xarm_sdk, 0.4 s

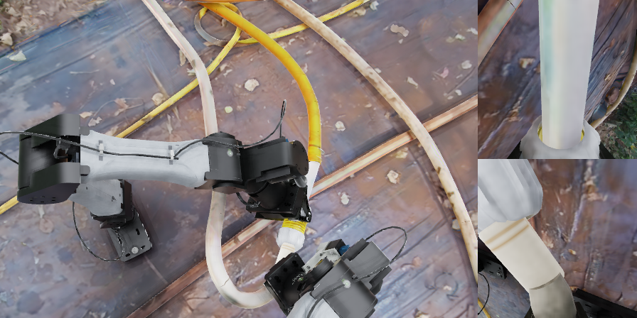R 219 -81 163, -23 31 -92, 16 -93 -34, 25. L 314 8 131, 36 -53 -77, 63 -47 62, 46. Camera 150 -75 1003, 13 25 -96, 89 -45 0
right.set_servo_cartesian([219.3, -81.3, 163.0, -159.5, 9.3, 13.0])
right.set_gripper_position(232)
left.set_servo_cartesian([313.6, 7.5, 131.2, 141.4, 9.2, 45.7])
left.set_gripper_position(424)

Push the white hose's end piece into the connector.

right.set_servo_cartesian([208.3, -92.6, 162.5, -159.2, 8.0, 17.0])
right.set_gripper_position(0)
left.set_servo_cartesian([311.0, 5.0, 131.2, 141.4, 10.0, 45.7])
left.set_gripper_position(3)
